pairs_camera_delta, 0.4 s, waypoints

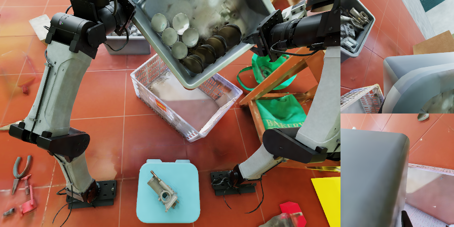R 233 -214 428, -33 -30 89, 62 65 45, 16. L -124 -338 452, 26 -71 65, 63 -39 -67, 16. Camera 709, 4 -37 -93

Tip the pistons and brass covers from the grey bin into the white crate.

R: position x=+23 y=-74 z=-11 rotation rx=+16.0 ry=+6.4 rz=-0.4 grip=-16 | L: position x=+30 y=-69 z=+5 rotation rx=+16.1 ry=+7.1 rz=-3.1 grip=-16
